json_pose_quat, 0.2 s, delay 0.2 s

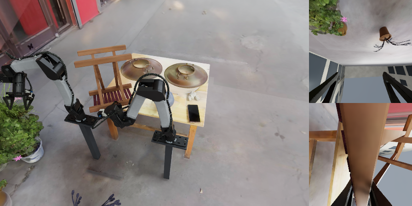R 88 75 595, 84 51 -17, 15 9 98, 31. L -157 548 671, -67 -16 -73, 23 -97 0, 92. Camera -657 -395 1408, 70 20 -69, 27 -96 -1
{"right": {"position": [0.088, 0.075, 0.595], "rotation": [0.316, 0.374, 0.669, 0.560], "gripper": 0.031}, "left": {"position": [-0.157, 0.548, 0.671], "rotation": [0.042, 0.924, 0.106, -0.366], "gripper": 0.092}}

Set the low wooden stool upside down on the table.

{"right": {"position": [0.115, 0.051, 0.594], "rotation": [0.393, 0.444, 0.585, 0.553], "gripper": 0.000}, "left": {"gripper": 0.093}}
